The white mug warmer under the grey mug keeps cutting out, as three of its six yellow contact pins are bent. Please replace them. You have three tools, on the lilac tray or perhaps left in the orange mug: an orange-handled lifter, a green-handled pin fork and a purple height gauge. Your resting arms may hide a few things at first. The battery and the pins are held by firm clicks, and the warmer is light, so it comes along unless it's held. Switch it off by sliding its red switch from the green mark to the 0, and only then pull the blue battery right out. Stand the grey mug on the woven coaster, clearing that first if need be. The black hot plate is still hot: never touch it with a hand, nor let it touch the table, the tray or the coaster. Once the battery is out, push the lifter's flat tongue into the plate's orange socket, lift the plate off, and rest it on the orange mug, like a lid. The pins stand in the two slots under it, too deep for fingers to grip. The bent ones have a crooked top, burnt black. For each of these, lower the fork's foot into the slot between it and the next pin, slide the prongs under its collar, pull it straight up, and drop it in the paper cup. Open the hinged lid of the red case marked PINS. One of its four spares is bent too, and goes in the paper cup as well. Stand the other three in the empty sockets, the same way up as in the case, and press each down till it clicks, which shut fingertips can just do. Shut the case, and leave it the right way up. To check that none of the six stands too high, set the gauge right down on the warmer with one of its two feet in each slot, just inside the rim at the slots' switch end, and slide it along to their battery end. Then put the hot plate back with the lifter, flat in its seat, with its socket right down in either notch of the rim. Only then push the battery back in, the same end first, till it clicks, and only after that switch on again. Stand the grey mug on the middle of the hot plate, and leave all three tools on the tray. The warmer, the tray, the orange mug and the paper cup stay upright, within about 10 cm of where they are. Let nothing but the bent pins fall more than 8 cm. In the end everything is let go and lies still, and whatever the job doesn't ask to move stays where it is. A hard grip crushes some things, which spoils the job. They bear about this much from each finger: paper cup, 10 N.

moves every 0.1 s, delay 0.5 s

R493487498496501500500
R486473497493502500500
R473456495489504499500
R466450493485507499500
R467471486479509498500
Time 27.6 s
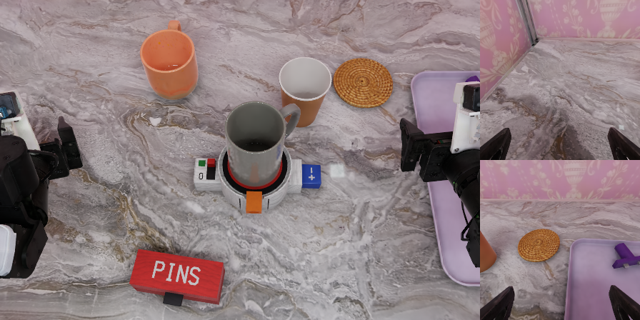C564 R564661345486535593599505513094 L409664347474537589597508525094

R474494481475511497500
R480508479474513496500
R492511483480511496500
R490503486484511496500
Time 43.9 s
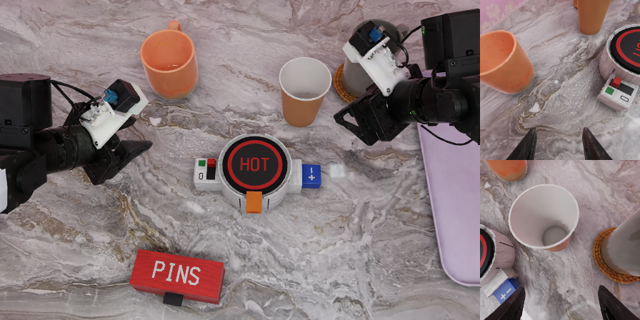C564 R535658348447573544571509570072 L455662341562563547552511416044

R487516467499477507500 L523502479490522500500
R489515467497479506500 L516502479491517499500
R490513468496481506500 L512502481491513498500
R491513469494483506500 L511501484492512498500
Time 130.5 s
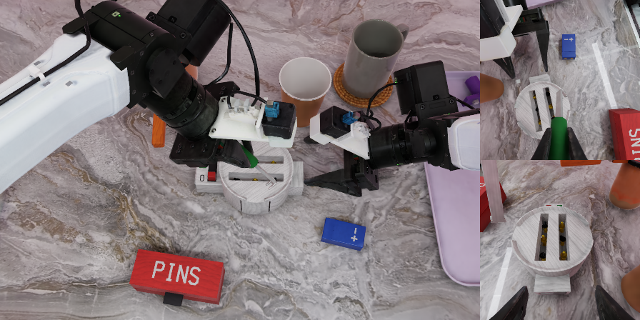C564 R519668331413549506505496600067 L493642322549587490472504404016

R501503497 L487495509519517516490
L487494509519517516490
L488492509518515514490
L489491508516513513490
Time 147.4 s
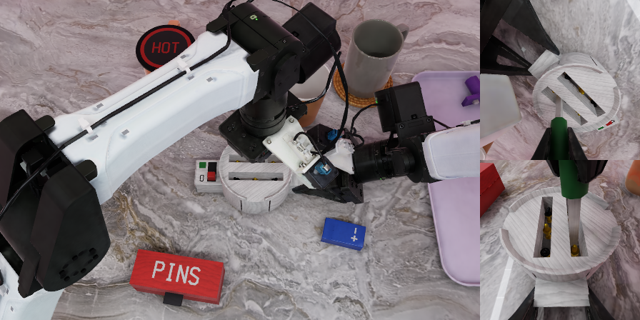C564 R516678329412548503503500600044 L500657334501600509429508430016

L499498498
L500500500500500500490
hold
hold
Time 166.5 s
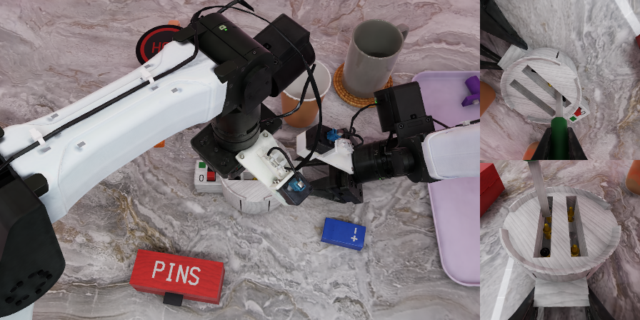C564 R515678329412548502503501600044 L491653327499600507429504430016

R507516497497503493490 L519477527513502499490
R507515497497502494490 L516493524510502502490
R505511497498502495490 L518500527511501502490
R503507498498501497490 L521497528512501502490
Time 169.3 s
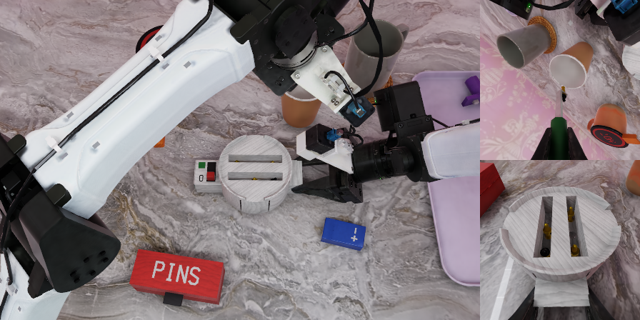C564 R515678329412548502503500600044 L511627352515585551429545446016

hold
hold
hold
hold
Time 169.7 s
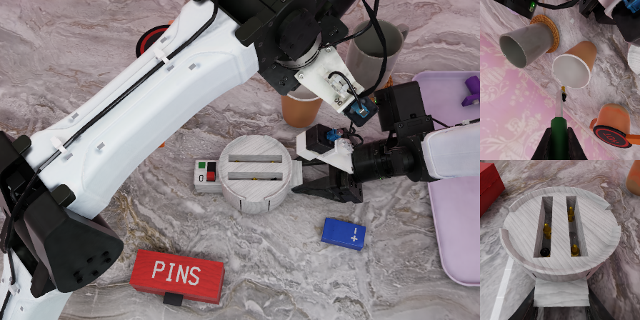C564 R515678329412548502503500600044 L512627353515584552429546446016

hold
hold
hold
hold
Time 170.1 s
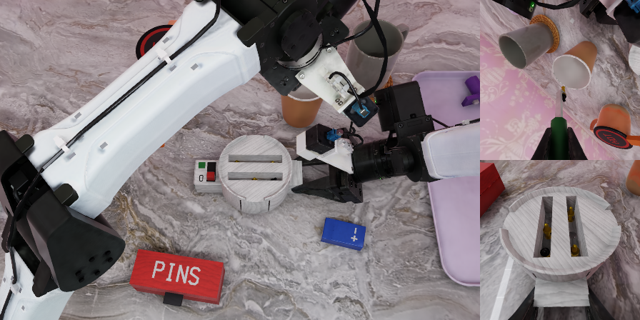C564 R515678329412548502502500600044 L512628353515584552429546446016

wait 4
L498504500499500495490
L497507501498500490490
L496510501498501484490
L496499506500500475490
L498488511502499469490
L503484512503499466490
L507486511503500465490
L508490509502500467490
L509487507502501473490
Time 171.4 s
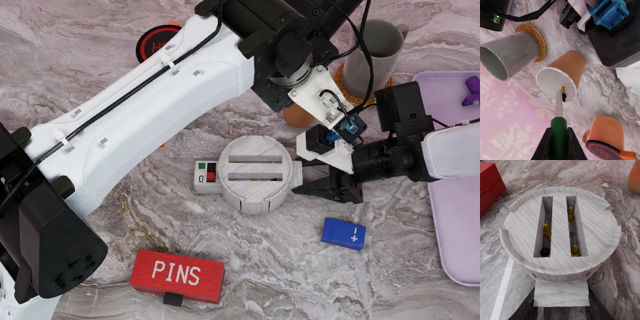C564 R515678329412548502502500600044 L510638351517587546429543444016

L509482507502501475490
L508479505503501476490
L504481503502501478490
L502483503502500480490
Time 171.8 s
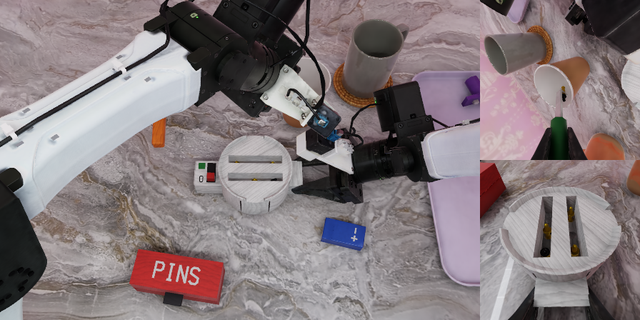C564 R515678329412548502502500600044 L506642353535582544442556441016

L502484503502500481490
L501485502502500481490
L501483501502501483490
L502479502502501486490
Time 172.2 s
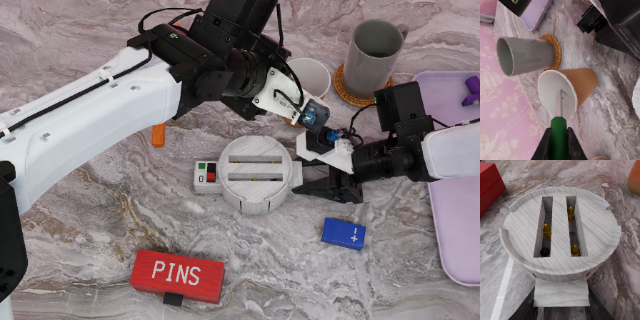C564 R515678329412548502502500600044 L507646355549576543453565440016

L503476501503501489490
L503478499503500491490
L501480499502500492490
L500482498502500493490
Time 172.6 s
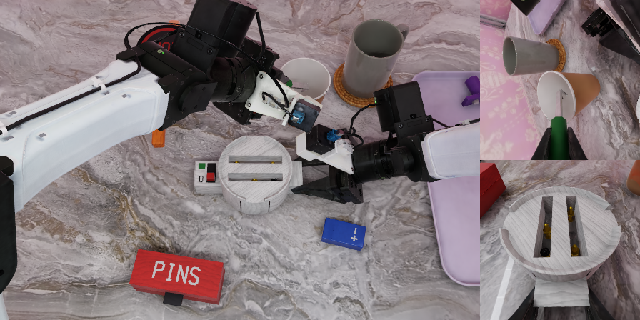C564 R515678329412548502502500600044 L506648356558570542462569438016

L499484498502500495490
L499490500501500497490
L499497500
L499503500
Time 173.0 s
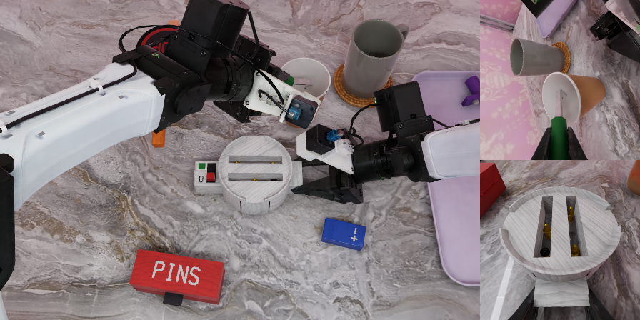C564 R515678329412548502502500600044 L507647356562566542466571439016

L499505500
L499505500
L499504500
L499504500
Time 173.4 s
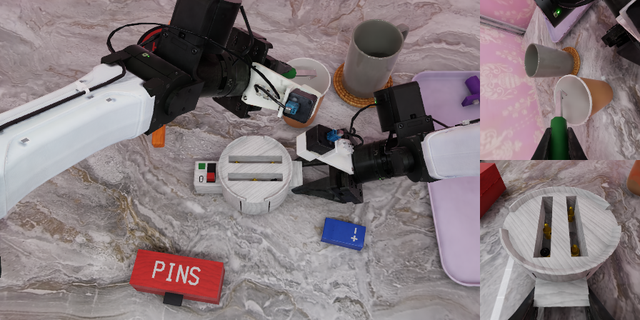C564 R515678329412548502502500600044 L507642356566562544470575441016

L499504500
L499504500
L500504500
L500504499
L500504500
L500504500
L500503500
L500503500
L500502500
L500502500
L500502501
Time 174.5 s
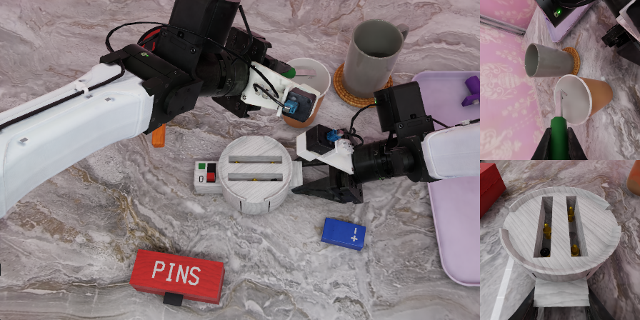C564 R515678329412548502502500600044 L507642356566562543470574440016

hold
L500502501
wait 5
L500492499499496499490
L499484497497492498490
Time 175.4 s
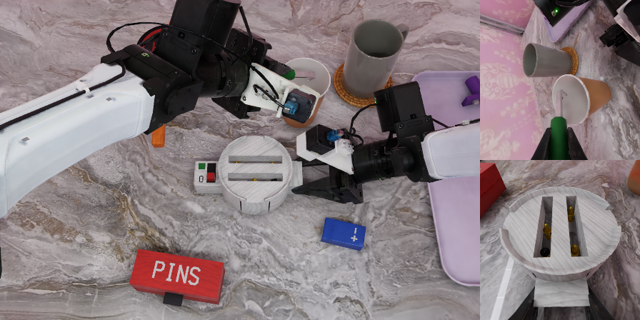C564 R515678329412548502502500600044 L507643356565562543469574440016

L499484495493485495490
L499481492491480493490
L499478490491476491490
L498477488490474490490
L495479488490473490490
L493483489489472490490
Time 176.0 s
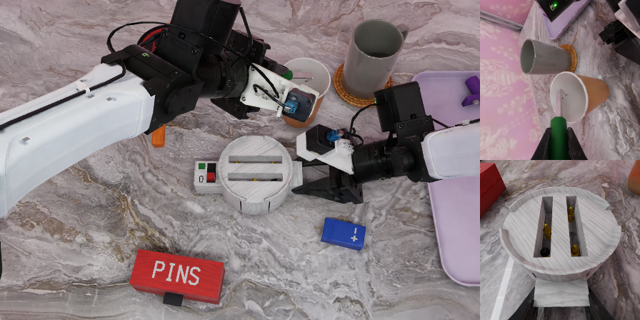C564 R515678329412548502502500600044 L506644356563564544471572436016

L492486488488472490490
L492487488488472490490
L492486488488472490490
L493484488489471490490
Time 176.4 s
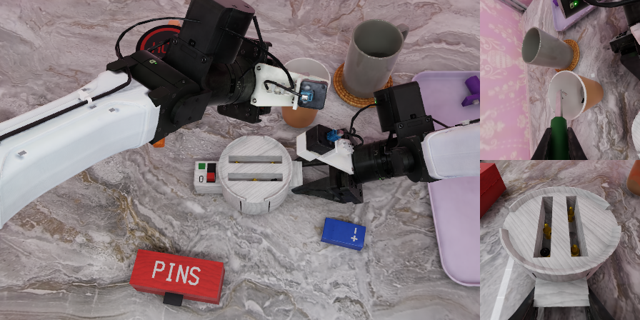C564 R515678329412548502502500600044 L506642354557566550489566426016

L493480489490471490490
L495475491491471489490
L495474492491471488490
L494478491491471489490
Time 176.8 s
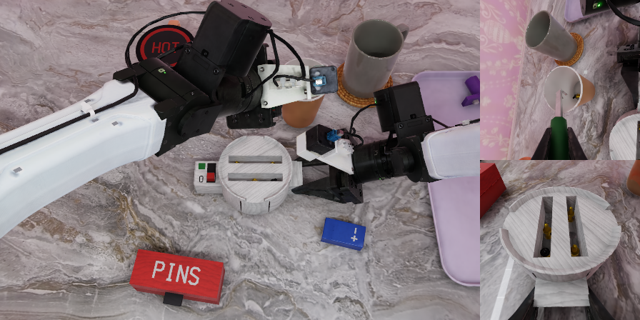C564 R515678329412548502502500600044 L505642351547569554512556418016

L493483490490471490490
L493488489490471491490
L493491489489471491490
L493497489488471492490
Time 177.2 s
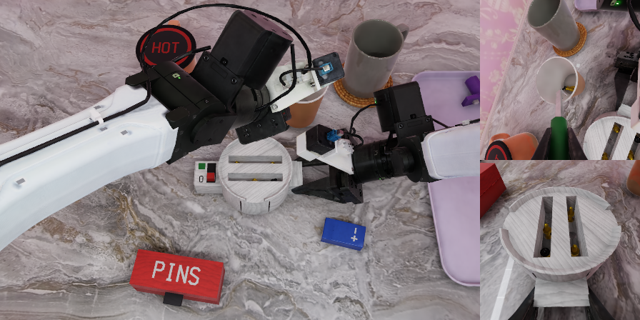C564 R515678329412548502502500600044 L504642347537574556536544418016

L493501489487472493490
L493502489487472493490
L493501488488472494490
L493500487488471494490
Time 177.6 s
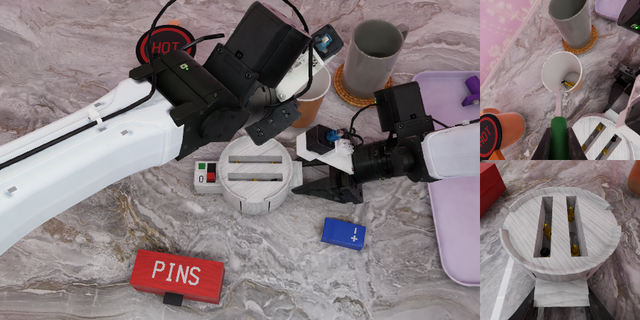C564 R515678329412548502502500600044 L503638344530577557559532426016

L493501487488471494490
L492502486488472494490
L490503486488472495490
L491503486488472495490
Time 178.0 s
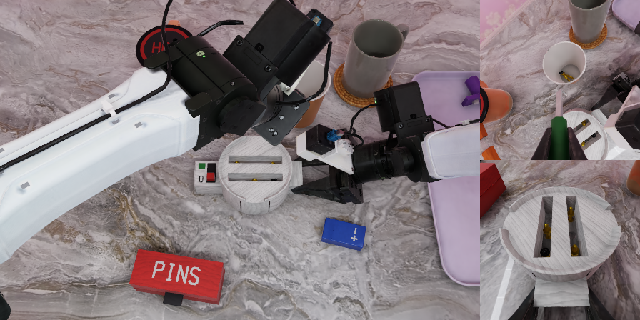C564 R515678329412548502502500600044 L503638342522582553578518440016

L493503485487472495490
L494504484487473494490
L494505482486473494490
L493506482486473494490
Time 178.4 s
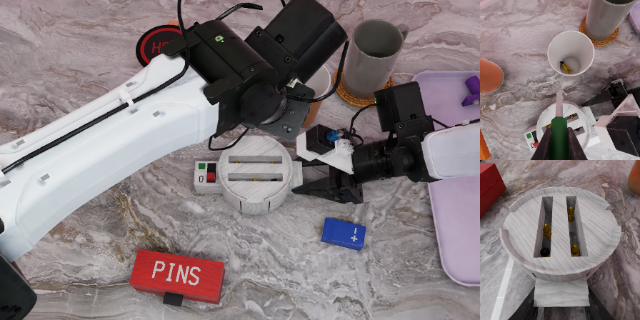C564 R515678329412548502502500600044 L502639339515587547592506461016

L493505483486473494490
L493506483486473495490
L493505483486473495490
L492505484486473495490
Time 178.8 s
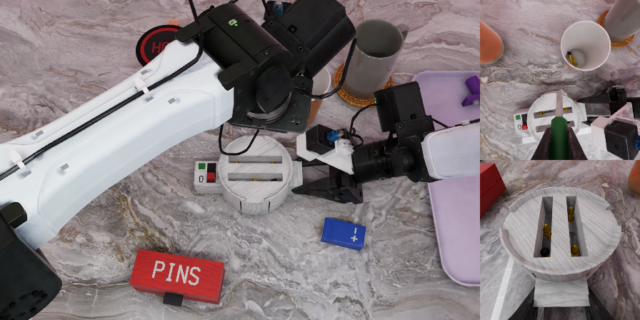C564 R515678329412548502502500600044 L501640337509591540599496486016

L491505484485473495490
L491505485485472495490
L491505485485472495490
L492506485485472495490
